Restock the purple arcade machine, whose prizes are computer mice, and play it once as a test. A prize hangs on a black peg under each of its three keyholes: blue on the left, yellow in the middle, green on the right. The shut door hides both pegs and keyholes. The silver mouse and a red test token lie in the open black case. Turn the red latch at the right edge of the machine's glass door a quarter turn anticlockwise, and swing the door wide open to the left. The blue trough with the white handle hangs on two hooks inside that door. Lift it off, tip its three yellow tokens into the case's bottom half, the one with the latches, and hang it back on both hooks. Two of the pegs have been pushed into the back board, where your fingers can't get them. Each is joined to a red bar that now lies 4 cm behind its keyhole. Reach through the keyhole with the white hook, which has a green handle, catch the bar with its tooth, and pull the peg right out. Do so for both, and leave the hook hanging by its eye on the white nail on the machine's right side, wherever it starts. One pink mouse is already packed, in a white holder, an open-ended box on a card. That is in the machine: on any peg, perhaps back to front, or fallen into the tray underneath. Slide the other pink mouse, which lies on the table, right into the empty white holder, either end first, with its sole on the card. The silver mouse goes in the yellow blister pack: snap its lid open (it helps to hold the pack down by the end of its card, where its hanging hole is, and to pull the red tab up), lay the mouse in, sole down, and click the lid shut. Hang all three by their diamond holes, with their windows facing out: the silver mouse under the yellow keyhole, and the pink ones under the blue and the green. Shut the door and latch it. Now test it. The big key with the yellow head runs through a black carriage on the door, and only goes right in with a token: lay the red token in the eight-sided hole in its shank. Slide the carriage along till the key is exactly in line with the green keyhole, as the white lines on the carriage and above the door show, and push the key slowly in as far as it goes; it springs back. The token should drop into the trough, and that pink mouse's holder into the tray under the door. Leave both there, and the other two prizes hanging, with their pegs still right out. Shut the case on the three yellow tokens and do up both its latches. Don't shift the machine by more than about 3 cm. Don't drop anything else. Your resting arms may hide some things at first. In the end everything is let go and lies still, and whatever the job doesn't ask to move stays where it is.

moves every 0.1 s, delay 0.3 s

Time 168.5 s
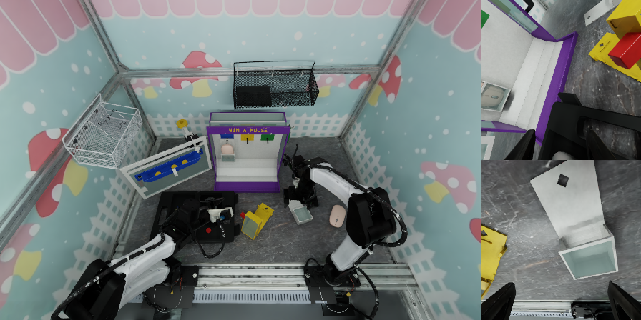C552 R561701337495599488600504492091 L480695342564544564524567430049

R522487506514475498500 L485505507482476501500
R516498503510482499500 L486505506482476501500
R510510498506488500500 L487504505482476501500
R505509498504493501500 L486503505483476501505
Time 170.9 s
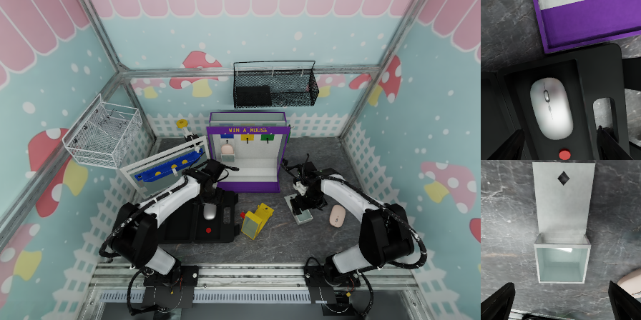C552 R571704335499600502595500530091 L468698350503598518598501480071

L492507497489491502500
L493509494492495503500
L493508496493497503500
L493510497494498503500
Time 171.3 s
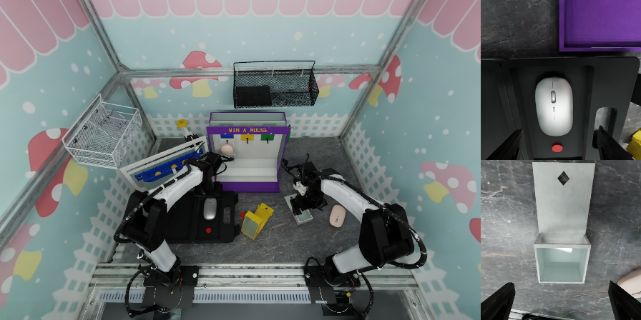C552 R571704335499600502595500530091 L466699352502600507600499496071

L493510498494498503500
L494507498495498503500
L495505498496499503500
L495504498497499503500
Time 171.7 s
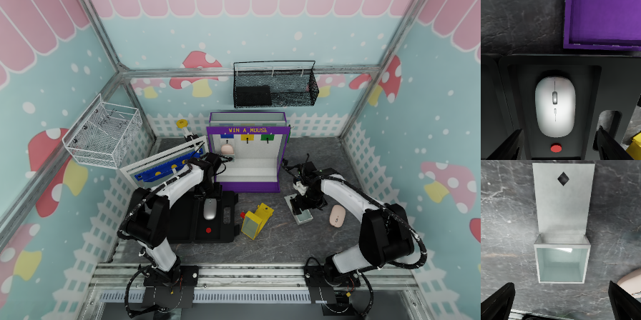C552 R571704336499600502595500530091 L465702352502600503600498499071

L495503498497499503500
L495503498497500503500
L495503498497500503500
L495502498497500503500
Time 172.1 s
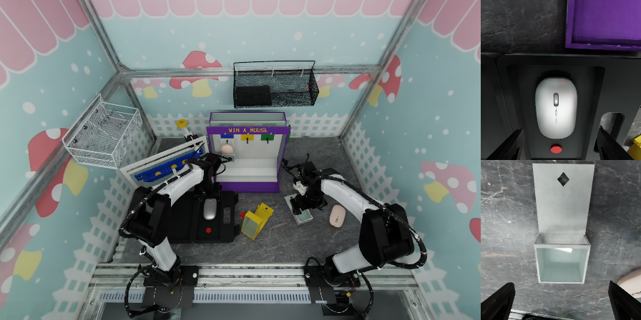C552 R571704336499600502595500530091 L465702352501600502600499500071

L497500498
L497498499
L498498499
L498499500
hold
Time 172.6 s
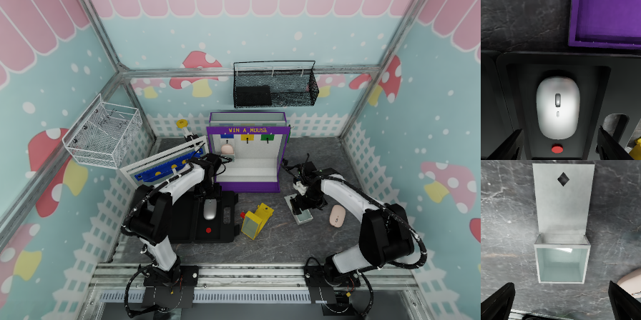C552 R571704336499600502595500530091 L465703351500600499600500500071

hold
hold
hold
hold
